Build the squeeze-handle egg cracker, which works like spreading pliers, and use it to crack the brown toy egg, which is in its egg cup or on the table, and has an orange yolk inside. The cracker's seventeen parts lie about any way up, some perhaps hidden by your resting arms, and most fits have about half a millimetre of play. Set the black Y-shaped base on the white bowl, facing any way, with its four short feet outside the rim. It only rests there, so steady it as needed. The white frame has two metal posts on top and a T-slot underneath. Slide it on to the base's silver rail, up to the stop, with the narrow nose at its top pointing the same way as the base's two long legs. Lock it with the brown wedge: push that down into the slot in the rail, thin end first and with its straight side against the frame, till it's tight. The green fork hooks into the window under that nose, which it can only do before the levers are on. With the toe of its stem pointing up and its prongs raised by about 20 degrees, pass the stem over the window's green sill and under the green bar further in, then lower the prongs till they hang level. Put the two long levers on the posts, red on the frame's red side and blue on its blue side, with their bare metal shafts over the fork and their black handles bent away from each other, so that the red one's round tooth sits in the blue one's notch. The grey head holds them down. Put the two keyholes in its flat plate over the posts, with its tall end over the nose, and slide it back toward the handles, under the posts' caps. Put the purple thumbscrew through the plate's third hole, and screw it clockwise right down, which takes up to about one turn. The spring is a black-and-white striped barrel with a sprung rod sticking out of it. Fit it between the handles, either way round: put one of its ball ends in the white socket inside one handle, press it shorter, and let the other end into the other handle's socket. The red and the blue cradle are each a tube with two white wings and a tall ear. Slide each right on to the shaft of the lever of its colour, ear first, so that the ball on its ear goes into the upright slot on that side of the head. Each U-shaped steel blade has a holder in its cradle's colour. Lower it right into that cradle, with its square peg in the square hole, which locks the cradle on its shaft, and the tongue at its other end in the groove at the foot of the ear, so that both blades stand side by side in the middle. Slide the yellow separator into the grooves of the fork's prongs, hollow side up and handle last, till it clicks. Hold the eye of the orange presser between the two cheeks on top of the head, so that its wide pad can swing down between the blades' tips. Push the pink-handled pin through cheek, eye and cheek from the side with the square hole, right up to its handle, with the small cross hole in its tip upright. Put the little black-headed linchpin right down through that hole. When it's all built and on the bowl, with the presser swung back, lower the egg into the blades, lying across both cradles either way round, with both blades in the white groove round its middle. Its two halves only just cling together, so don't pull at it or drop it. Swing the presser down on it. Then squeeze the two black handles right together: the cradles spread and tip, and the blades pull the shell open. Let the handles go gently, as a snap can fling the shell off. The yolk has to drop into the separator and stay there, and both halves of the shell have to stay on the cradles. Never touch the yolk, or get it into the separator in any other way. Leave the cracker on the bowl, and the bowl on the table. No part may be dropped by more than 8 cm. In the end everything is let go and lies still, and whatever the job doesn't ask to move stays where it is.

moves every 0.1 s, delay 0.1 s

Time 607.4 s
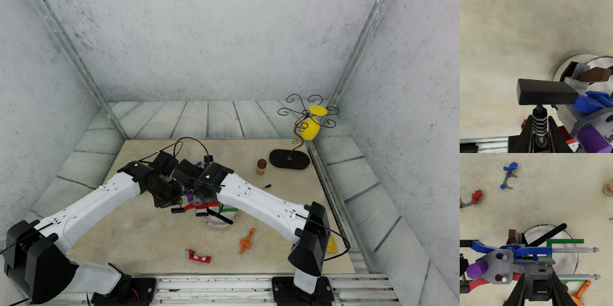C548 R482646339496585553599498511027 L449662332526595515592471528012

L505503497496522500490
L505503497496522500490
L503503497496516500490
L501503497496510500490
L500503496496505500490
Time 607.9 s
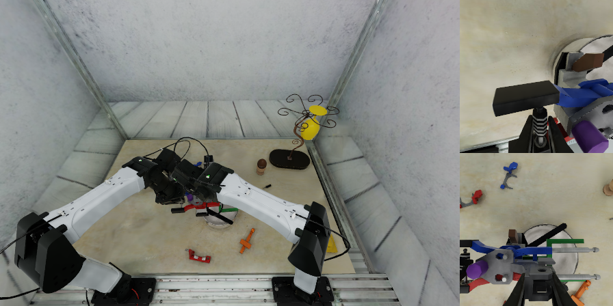C548 R482646339496585553599498511027 L450662333528596509596472505012

L499503497496503500490
L499503497496502500490
L498503497496501500490
L498503497496501500490
L498503497496501500490
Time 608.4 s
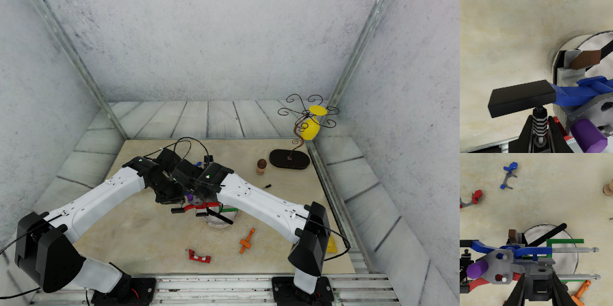C548 R482646339496585553599498511027 L450662333528596508596471502012

L498503497495500500490
L498503497495500500490
L498503497495500500490
L498503497496500500490
L498503497496500500490
L498503497496500500490
L498503497496500500490
L498503497496500500490
L499503497496500500490
L499503498496500500490
L499502498
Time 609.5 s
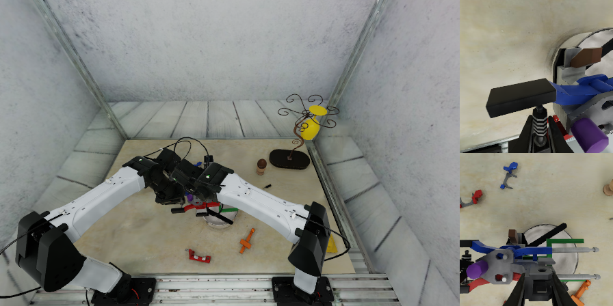C548 R482646339496585553599498511027 L450662332529595506596471503012

L499502498
L498502498
L498502499
L498502499
L498502499
L498502499
L497503500
L496504502499499502490
L497504504
